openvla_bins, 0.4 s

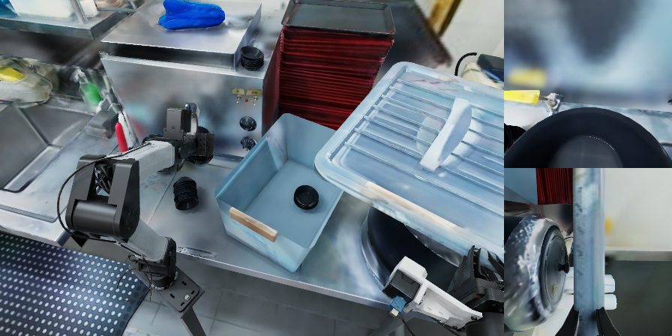R 297 111 383, 29 -71 65, 0 -67 -74, 15. L -173 -87 930, 11 -19 98, 99 9 -9, 87. Camera 784, 0 -67 -74

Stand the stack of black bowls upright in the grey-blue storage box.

128 128 128 128 128 128 0 139 120 112 128 128 128 123
